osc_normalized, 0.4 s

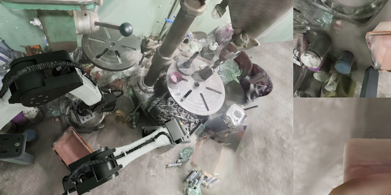R -79 15 40, 22 4 -97, 71 68 19, 4. L 156 54 278, 18 34 -92, -85 -42 -32, 35. Camera -127 -9 1100, 38 -30 -88, -12 -95 27

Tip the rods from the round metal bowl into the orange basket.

[-0.157, 0.204, 0.001, 0.057, -0.034, -0.307, 1.00, -0.023, -0.269, -0.266, 0.047, 0.061, -0.151, 0.28]
